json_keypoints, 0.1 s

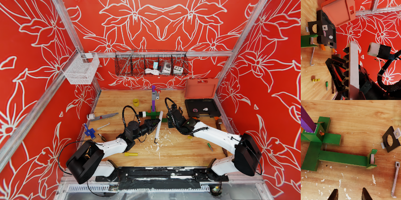R 313 -86 146, 69 10 -72, 14 -99 0, 28. L 266 16 197, 52 -85 -6, -7 -11 99, 21. Camera -138 59 881, 65 1 -76, 0 -100 -1
{"right": {"points": [230.0, -97.6, 231.9, 309.5, -61.7, 146.1, 316.3, -109.5, 145.9]}, "left": {"points": [202.7, 118.4, 204.4, 264.3, 14.2, 217.2, 267.1, 18.8, 176.9]}}

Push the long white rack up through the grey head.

{"right": {"points": [230.0, -97.5, 232.1, 309.6, -61.4, 146.3, 316.4, -109.6, 146.2]}, "left": {"points": [199.8, 112.8, 214.1, 250.2, 4.5, 229.4, 252.2, 4.5, 209.5]}}
